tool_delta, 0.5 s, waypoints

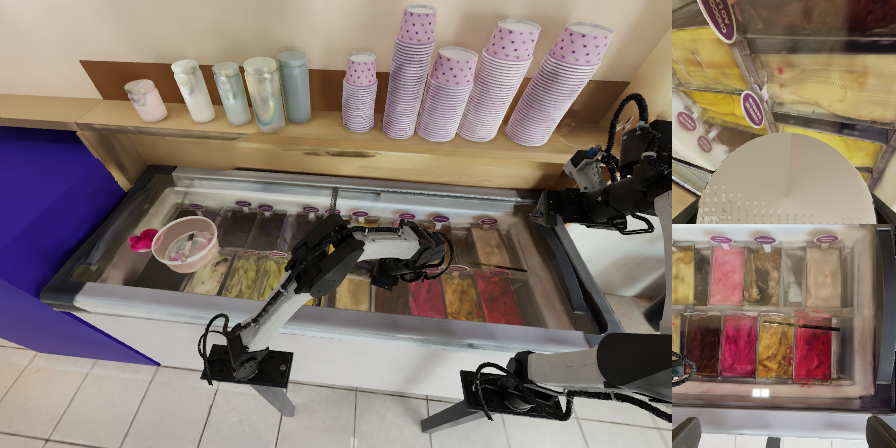R 467 443 392, 2 88 47, 100 2 -8, 94. L 120 730 448, -31 86 40, -26 33 -91, 83. Camera 783, 0 76 65, 100 0 0

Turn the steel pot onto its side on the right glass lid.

L496499501501498501488
